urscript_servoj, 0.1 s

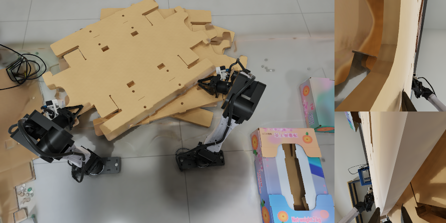R joints -32 114 64 -50 -67 -7, 342 -259 85, 44 82 -37, -22 -30 -93, 23. L joints 53 92 36 -45 68 11, 241 289 88, 71 -61 -37, 27 -25 93, 21. Camera -146 -32 1007, 36 -6 -93, -7 -100 4
servoj([-0.5623, 1.9907, 1.1114, -0.8690, -1.1758, -0.1248]) # right
rq_move(192) # right
servoj([0.9254, 1.5999, 0.6314, -0.7797, 1.1940, 0.1969]) # left
rq_move(196) # left

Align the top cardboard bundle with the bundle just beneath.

servoj([-0.5656, 1.9913, 1.1131, -0.8670, -1.1647, -0.1348]) # right
rq_move(208) # right
servoj([0.9071, 1.5995, 0.6094, -0.7509, 1.1716, 0.1610]) # left
rq_move(216) # left
